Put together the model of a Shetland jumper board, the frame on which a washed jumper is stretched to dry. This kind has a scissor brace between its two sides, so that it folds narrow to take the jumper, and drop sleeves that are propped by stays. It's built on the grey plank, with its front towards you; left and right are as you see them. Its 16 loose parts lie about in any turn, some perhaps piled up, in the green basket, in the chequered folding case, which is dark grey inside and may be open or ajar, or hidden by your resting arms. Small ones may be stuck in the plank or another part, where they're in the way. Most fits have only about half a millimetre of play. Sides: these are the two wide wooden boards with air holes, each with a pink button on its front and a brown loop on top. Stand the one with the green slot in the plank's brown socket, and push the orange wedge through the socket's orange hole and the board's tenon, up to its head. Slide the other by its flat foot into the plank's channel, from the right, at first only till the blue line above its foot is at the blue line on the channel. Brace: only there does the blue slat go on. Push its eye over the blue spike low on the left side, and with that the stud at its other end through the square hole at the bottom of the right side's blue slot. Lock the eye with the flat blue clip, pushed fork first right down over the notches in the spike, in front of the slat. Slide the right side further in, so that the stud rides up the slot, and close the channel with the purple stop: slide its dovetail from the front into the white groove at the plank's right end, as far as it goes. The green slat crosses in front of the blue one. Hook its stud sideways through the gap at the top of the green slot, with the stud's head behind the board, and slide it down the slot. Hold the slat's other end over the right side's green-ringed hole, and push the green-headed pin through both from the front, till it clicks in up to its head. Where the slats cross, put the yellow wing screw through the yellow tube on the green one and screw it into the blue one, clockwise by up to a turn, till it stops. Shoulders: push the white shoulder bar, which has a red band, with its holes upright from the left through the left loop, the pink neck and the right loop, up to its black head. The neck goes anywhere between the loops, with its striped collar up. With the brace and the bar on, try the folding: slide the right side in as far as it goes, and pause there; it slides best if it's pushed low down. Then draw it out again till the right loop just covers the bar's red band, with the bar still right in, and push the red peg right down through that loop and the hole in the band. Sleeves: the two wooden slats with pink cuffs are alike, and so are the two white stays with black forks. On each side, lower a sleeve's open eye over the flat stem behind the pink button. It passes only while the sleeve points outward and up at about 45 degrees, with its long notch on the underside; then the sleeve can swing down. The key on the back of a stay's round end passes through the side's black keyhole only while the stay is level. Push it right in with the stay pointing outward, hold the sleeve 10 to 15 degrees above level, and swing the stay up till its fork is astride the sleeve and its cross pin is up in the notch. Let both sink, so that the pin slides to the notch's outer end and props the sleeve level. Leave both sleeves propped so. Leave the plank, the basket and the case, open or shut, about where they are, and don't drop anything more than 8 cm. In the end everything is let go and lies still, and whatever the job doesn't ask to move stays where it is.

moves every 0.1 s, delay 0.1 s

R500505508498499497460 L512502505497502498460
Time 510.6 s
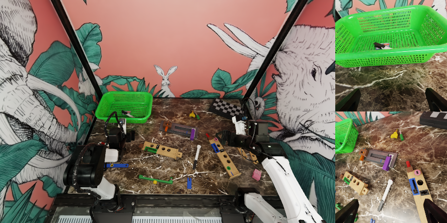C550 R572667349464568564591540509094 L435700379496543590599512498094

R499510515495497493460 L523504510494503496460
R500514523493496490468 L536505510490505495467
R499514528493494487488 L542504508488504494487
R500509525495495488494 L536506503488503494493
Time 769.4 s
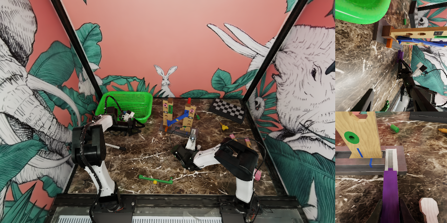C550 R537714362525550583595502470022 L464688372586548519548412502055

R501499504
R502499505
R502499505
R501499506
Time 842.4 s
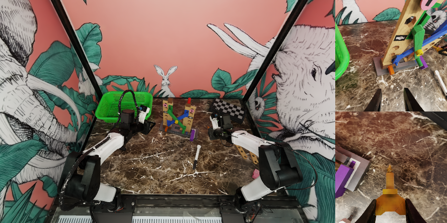C550 R569703375491582557599501514039 L479679374561552559578471445031

R475488479501516502490 L484512474503514507500
R480489483501513502490 L489508477502512505500
R482487485502514503490 L491506477503512503500
R482485487503515503490 L493504477503513502500
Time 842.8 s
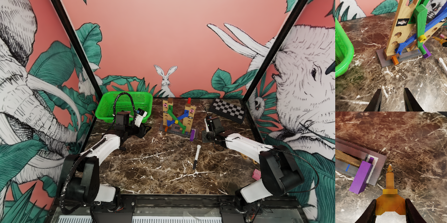C550 R559702369494582557600503506039 L473683370562555555575478438031

R474481486504515504490 L490505476503513502500
R479480490504512503490 L494503479503511501500
R480477494505513504490 L498501480503510501500
R479475494506514504490 L501499480503510500500
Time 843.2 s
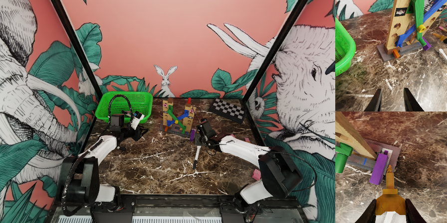C550 R549700364496582557600506498039 L468685367564556553571482432031

R472475491506514504490 L500498481503509499500
R478480493505512503490 L500498483502508499500
R481483495505513502490 L503499485500506499500
R482486495505514501490 L505498487500505498500
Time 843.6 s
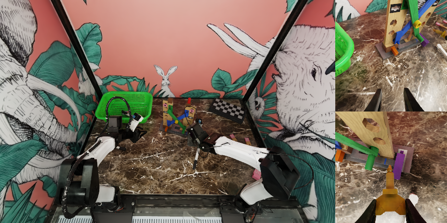C550 R537694360496579561599513491039 L467686365566555551568485428031

R474484492505513501490 L505497488500505498500
R479485494505511501490 L505497488500504498500
R481485498506512501490 L505497489500504498500
R480486500506513500490 L504498491499503498500
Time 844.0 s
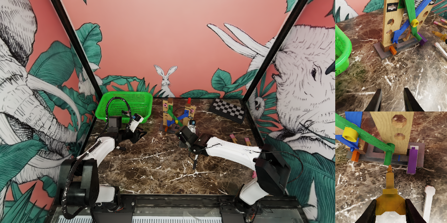C550 R527691357497577563598516486039 L467685364567555550567485427031

R476486500506512500490 L503499494
R473486503507512500490 L501501497
R479488507507512499490
R486491510507512498490
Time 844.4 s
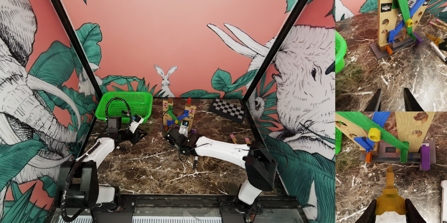C550 R515689357499575566596519480039 L468685362569554548565483426031

R493494514506510497490
R499495517506509496490
R501494518505508496490
R502494517505507496490
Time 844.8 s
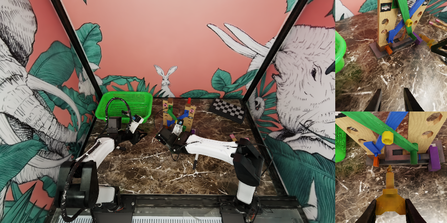C550 R508689360503572569594520474039 L468685362569554548565483426031

R505494515504506496490
R509495514504505496490
R510495515504505496490
R511495516504504496490
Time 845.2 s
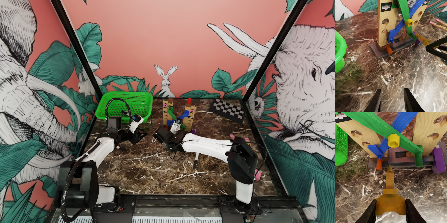C550 R507689362504572570594520473039 L468685362569554548565483426031

R510495518504504496490
R510494518503504497490
R508493515504503497490
R508493512503503497490
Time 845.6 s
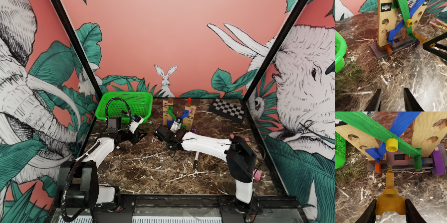C550 R507689364506572570594520471039 L468685362569554548565483426031

R507494509503502497490
R507494509503502497490
R508495508503502496490
R508495508503503497490
R507495508503503497490
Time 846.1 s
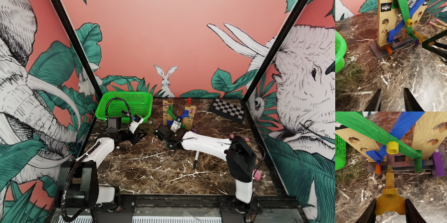C550 R508688365506571570594520471039 L468685362569554548565483426031

R506496505502502497490
R504499502
R503501500
R501501499
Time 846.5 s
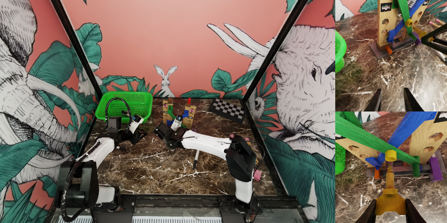C550 R509687367509569572593519470039 L468685362569554548565483426031

hold
hold
hold
hold
